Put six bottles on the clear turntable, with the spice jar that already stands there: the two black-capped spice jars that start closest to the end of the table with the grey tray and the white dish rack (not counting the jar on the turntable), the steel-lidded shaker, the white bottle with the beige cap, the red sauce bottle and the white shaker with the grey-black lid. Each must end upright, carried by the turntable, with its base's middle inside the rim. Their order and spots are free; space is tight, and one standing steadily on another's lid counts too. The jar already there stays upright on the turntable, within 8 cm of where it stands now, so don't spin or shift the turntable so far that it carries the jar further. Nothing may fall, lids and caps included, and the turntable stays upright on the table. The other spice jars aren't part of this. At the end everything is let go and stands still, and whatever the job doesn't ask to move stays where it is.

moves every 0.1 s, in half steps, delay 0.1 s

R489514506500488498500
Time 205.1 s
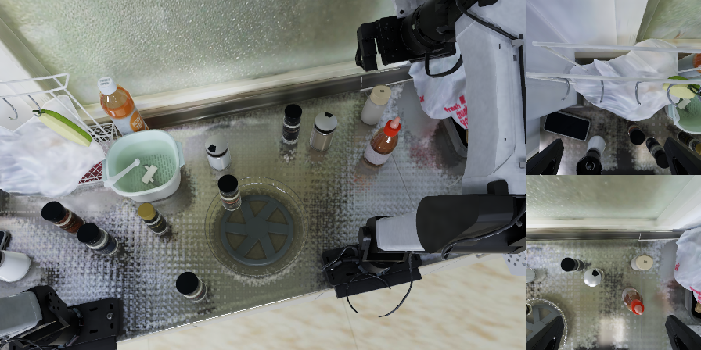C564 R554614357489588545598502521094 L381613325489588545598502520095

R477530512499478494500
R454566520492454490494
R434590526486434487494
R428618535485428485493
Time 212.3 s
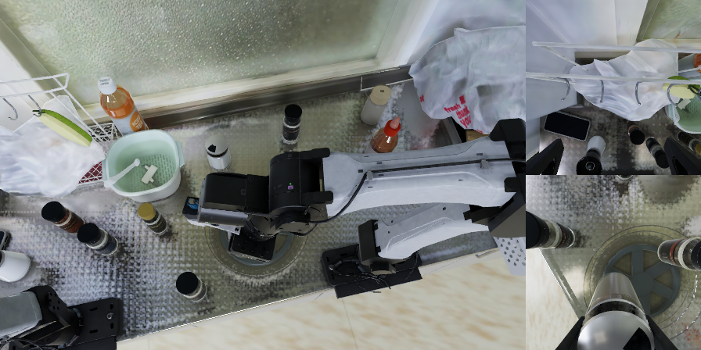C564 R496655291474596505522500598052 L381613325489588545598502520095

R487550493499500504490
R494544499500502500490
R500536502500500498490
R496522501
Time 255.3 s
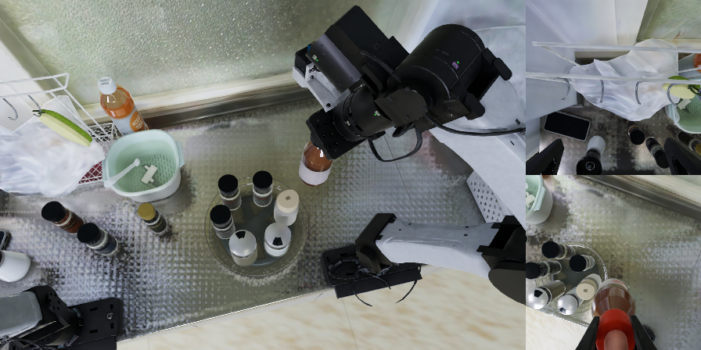C564 R523620319477592531582502557029 L381613325489589545598502520094

R360480443508480510490
R366492446508484512490
R416512470508494510490
R451526489509500508490
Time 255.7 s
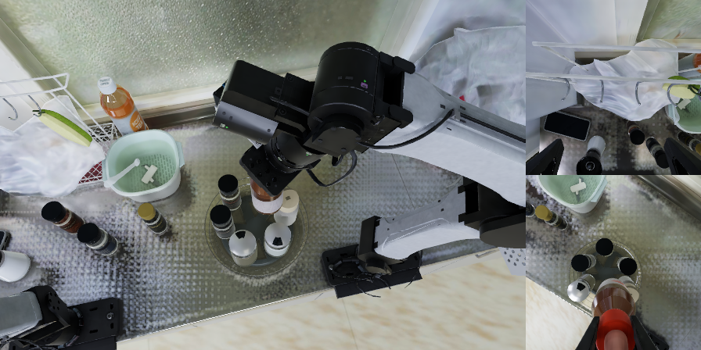C564 R502622307474593524569501573029 L381613325489589545598502520094

R480518506509504508490
R493504513509506506490
R491482513510506510490
R491478513510506512490
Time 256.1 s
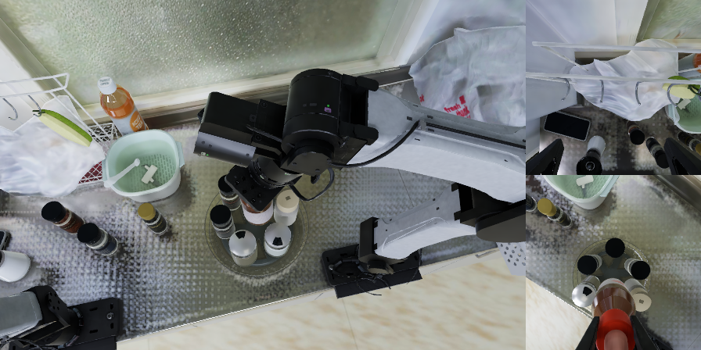C564 R499627305475594524568499574029 L381613325489589545598502520094

R494480511508504510490
R494480511508504510490
R496482509506504509490
R495486507505502507490
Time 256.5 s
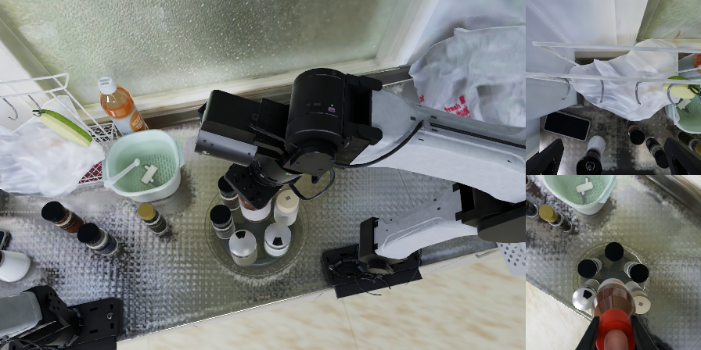C564 R498626306473593526569500573029 L381613325489589545598502520094

R495490503
R496494501
R496494499
R498496500
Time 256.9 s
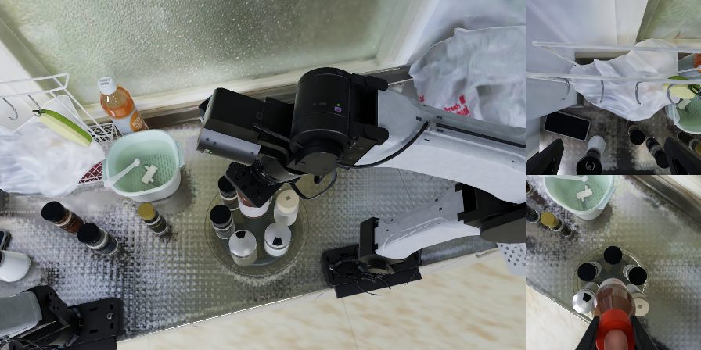C564 R498625306471592528569500572029 L381613325489589545598502520094

hold
hold
hold
R485516501501500504490
R471530501502500511490
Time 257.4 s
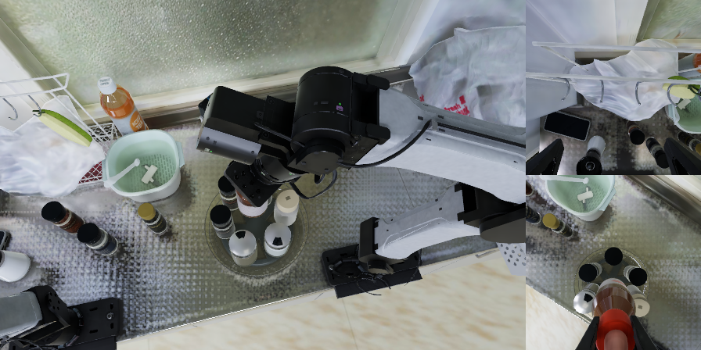C564 R497625306471591528569500572029 L381613325489589545598502520094

R471568501502500511490
R480598500501500506490
R490610500
R494606501500502502490
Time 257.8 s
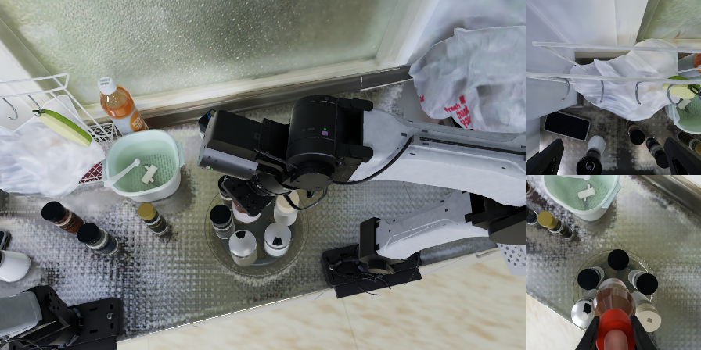C564 R496636306469591528569501572029 L381613325489589545598502520094

R494582501500500502490
R496566501
R500548500500500502490
R506542499500500498490
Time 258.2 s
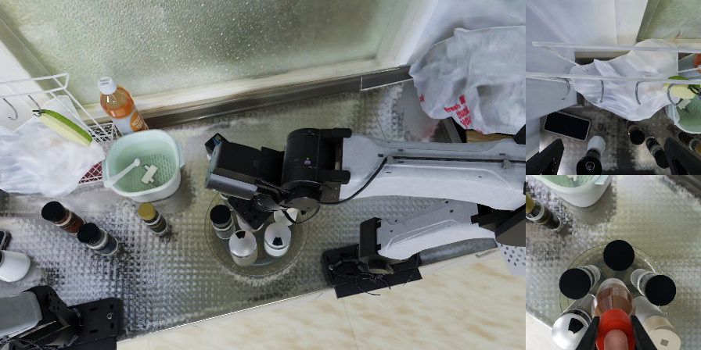C564 R496648306470591528569500572029 L381613325489589545598502520094

R506528499
R506520499
R506516499500500498528
R508514500501500496528
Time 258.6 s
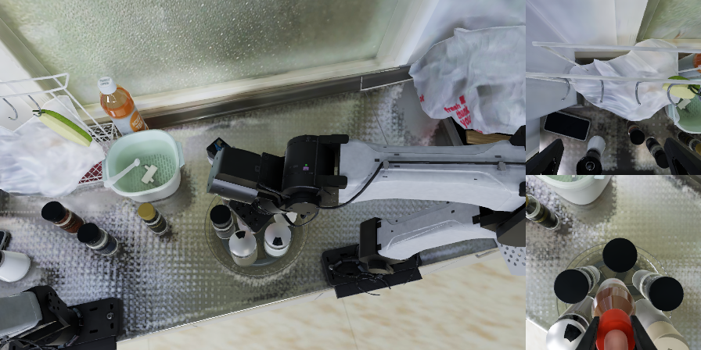C564 R496651306470591528569501572030 L381613325489589545598502520094

R510516500499500496525
R515520499497500493500
R515522497498500491500
R513518496498500491500
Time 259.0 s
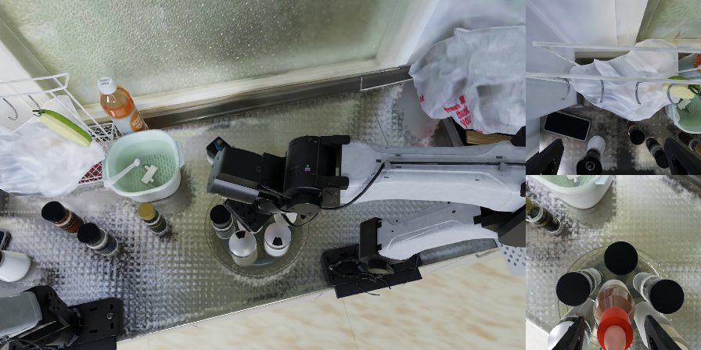C564 R496652306469590529569501572056 L381613325489589545598502520094

R509510498
R521490496498500489500
R536472495496500481500
R542422494495502483500
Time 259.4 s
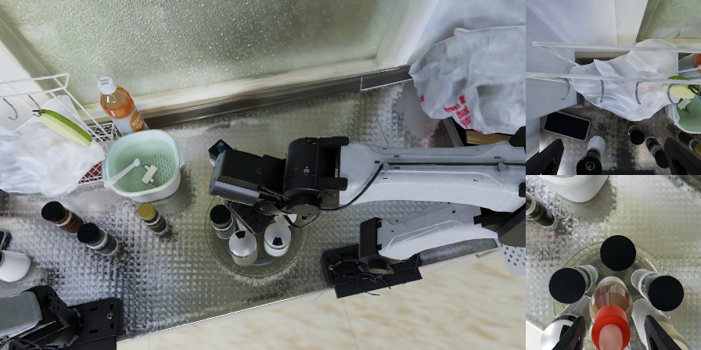C564 R498652306472592528569499572056 L381613325489589545598502520094

R538376493496502487500
R560374483497502493520
R586396476499502494520
R589438470499500494519
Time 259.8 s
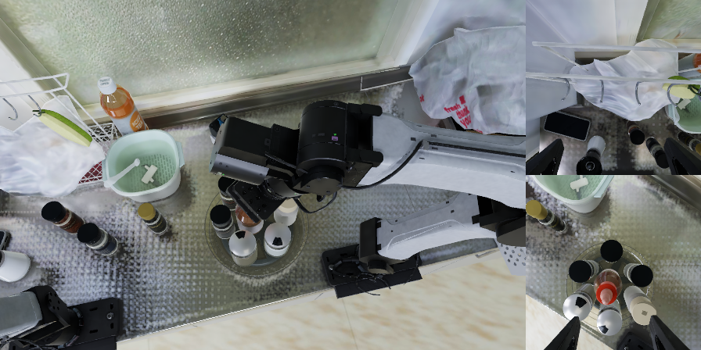C564 R501634305471591528570500572070 L381613325489589545598502520094

R574452475500500500509
R545472488500502500505
R523484496
R508492500
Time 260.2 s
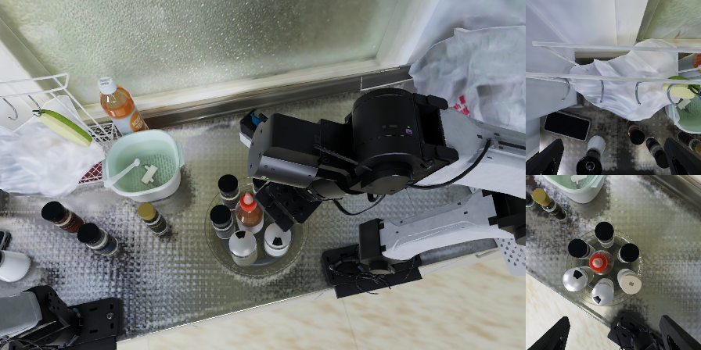C564 R511627301470591527569501572083 L381613325489589545598502520094

R502492500
R500490500
R498490502
R498492502
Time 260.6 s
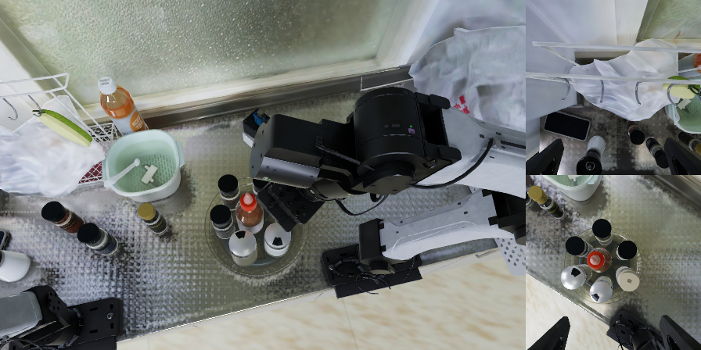C564 R512626301471592527569500572083 L381613325489589545598502520094

hold
hold
hold
hold
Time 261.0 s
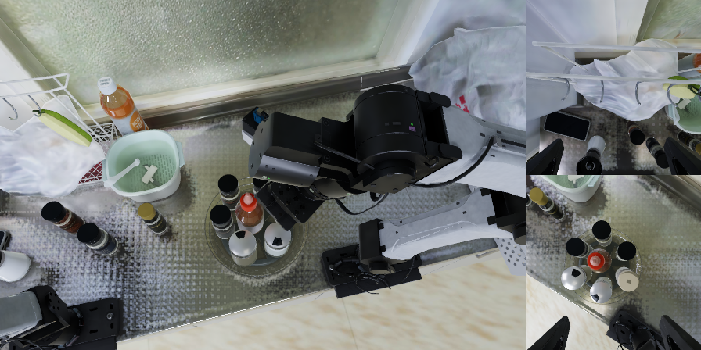C564 R512626301471592528570500572083 L381613325489589545598502520094

hold
hold
hold
hold
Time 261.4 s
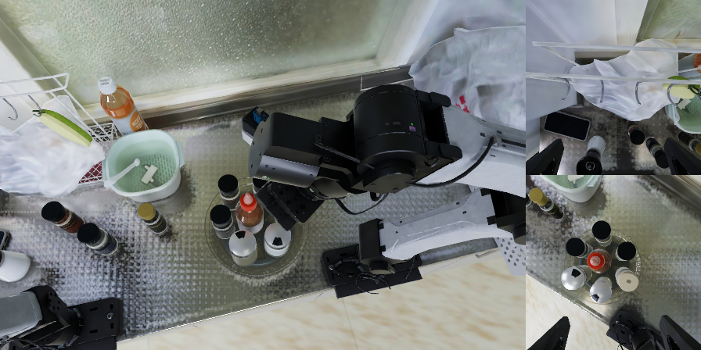C564 R512626301471592528570500572083 L381613325489589545598502520094

hold
hold
hold
hold
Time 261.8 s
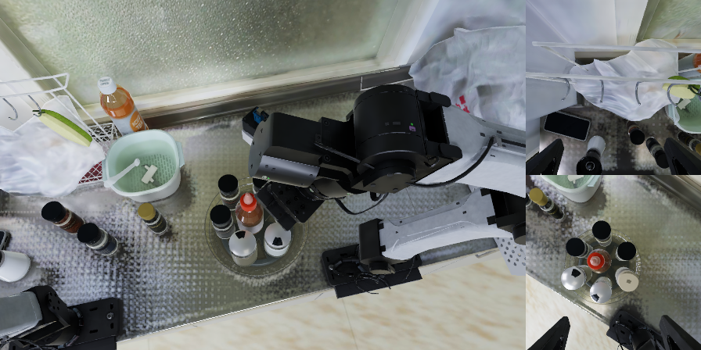C564 R512626301471592528570500572083 L381613325489589545598502520094

hold
hold
hold
hold
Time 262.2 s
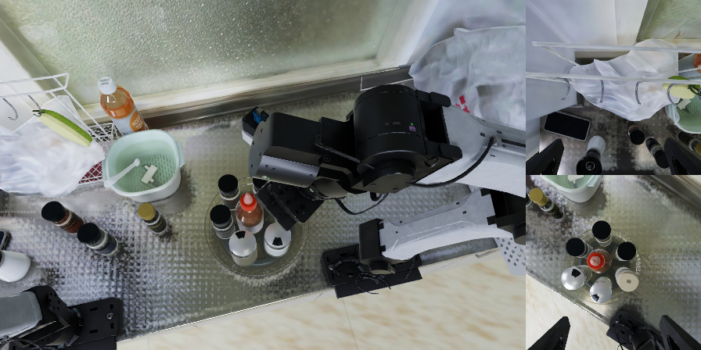C564 R512626301471592528570500572083 L381613325489589545598502520094

done
